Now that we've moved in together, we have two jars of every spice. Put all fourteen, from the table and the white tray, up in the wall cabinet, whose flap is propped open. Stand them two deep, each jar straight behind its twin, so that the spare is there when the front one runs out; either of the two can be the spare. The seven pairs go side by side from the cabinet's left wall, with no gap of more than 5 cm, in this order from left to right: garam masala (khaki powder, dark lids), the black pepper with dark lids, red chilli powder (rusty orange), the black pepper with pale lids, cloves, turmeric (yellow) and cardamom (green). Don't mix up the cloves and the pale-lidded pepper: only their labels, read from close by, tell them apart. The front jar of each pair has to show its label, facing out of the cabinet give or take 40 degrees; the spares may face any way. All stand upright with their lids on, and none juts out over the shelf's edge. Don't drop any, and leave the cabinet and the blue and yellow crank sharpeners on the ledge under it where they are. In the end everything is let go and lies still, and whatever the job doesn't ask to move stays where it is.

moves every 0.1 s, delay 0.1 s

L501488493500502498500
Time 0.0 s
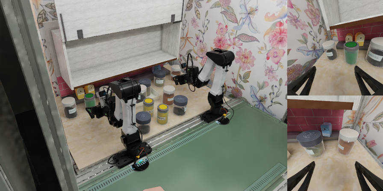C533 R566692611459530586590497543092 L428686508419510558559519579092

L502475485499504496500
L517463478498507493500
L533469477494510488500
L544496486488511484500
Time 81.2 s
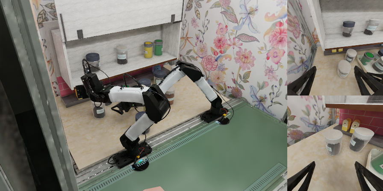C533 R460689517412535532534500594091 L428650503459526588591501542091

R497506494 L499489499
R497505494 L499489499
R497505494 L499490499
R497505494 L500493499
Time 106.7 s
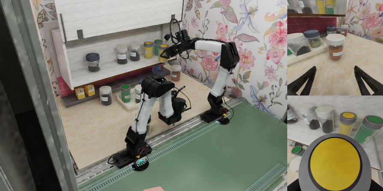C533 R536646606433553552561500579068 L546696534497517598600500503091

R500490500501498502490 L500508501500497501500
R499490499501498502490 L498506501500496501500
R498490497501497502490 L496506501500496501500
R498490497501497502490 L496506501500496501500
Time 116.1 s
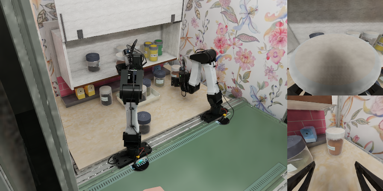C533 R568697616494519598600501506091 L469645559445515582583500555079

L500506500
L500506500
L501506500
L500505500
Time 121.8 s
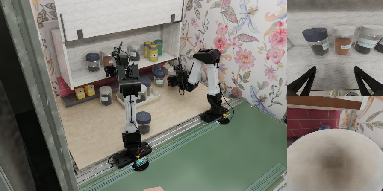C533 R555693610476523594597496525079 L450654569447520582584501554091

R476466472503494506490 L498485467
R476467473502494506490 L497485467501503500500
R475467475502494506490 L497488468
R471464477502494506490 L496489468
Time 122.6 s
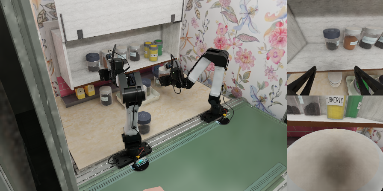C533 R536682593457524587589495546079 L445650550448519583585500553091

R468458480502493509490 L497495470499504500500
R466457480502493509490 L498496471498504500500
R465456480502492509490 L498497471498504500500
R464455480501492509490 L498497471498504499500
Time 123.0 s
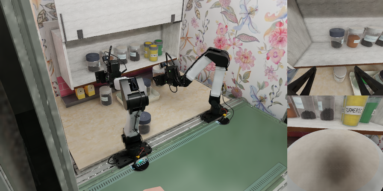C533 R525677586449524582584494554079 L441649541449520584585500552091

R462457480501491509490 L497498470498505499500
R461460479501490508490 L498498471498505499500
R460464478500489507490 L499499472498505499500
R460466478500489506490 L500500473498505499500
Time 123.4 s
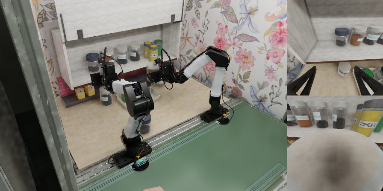C533 R514669581440522577579497562079 L437648531450521584586500551091

R459465478500488506490 L500500473498506500500
R459464478500488506490 L499501473498505500500
R459463477501488506490 L500500474498506500500
R458463477501488506490 L501500475498506499500
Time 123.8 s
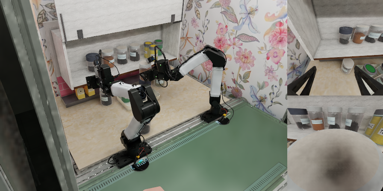C533 R502664575432523570571497570079 L434648523451522584586501550091

R459462477501488506490 L501500475498506499500
R459462477500488506490 L501501475498506499500
R459461477500488506490 L502501476498507499500
R461461477500488507490 L503502478498507499500
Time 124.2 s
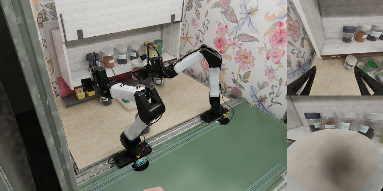C533 R489659570425523562563497578079 L430647514451523584587501550091

R472466481500490506490 L506501485499507499500
R477469482500492506490 L508500488499506499500
R480469484500493506490 L508498490500506500500
R480467485501493507490 L507497489500505500500
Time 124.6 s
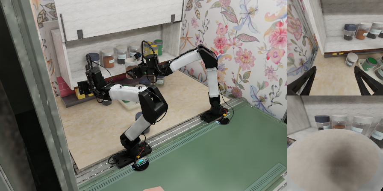C533 R480656566420524555556498583079 L428648509454525585588500547091

R482467485501494508490 L506496490500504500500
R485467486501494508490 L507496492500504500500
R487468487500495508490 L507495493500504501500
R488467488500496508490 L507494494500503501500
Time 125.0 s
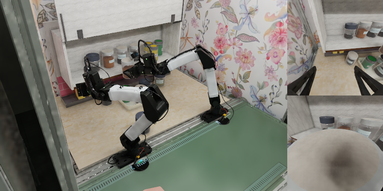C533 R475655564418525551552497585079 L427649506456526586589500546091

R489467488500496508490 L507493494501503501500
R489467488500496509490 L507492495501503501500
R490468488500496509490 L506491494501503502500
R492469490501497508490 L507491496501503502500
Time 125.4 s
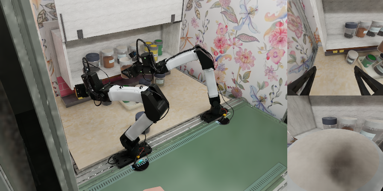C533 R473654563416525549550498587079 L426649504456526586589499545091

R494469490501498508490 L507491498501502502500
R496469491501498509490 L508491499
R497469491500499509490 L508491499
R497469492500499509490 L508491499
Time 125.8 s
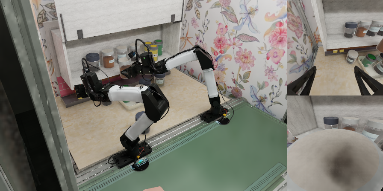C533 R472654562416526548549497587079 L426649503457526586589500545091

R497469492500499509490 L508491499
R498471493500499509490 L506492500
R500476496500500507490 L504495500
R502481500500500506490 L501497501
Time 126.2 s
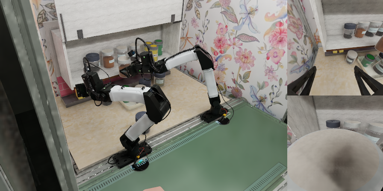C533 R470651560414523546547498588079 L428648503457525587590500544091

R502483501500501505490 L500497500
R502485501500501505490 L500496500
R503487501500501504490 L500497500
R503489501500501503490 L500498500
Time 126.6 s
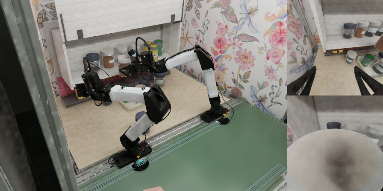C533 R470649560414521546547500588079 L428648503457525587590500544091

R503492501
R502497501
R500502501
R500504501
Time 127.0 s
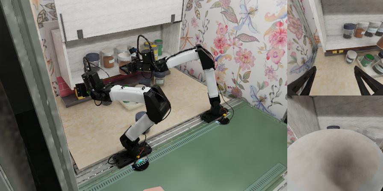C533 R471645560413518546547501588079 L428647503457525587590500544091

R500504501
R499504501
R499504500
R499504500
R499504500
R499505500
R499505500
R492505513
R484505526
R484506525
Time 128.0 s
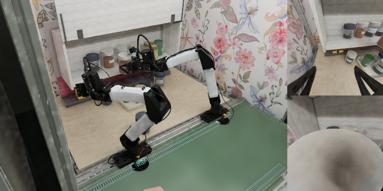C533 R470643561413517547548502588079 L428647503457525587590500544091

R480519529500500496490
R477530528500499494490
R470533529500498494490
R469535528500497493490
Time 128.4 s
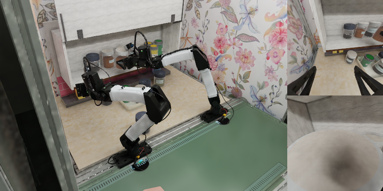C533 R464641571415514550551503586079 L428647503457525587590500544091

R472532529500497494490
R474529529500497494490
R478526522500497495490
R482526517500497495490
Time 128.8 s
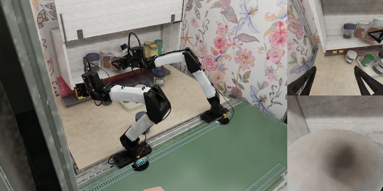C533 R455646580415515550551503586079 L428647503457525587590500544091

R489531508500496494490
R493534504500496494490
R495534502500497495490
R496533502500497495490
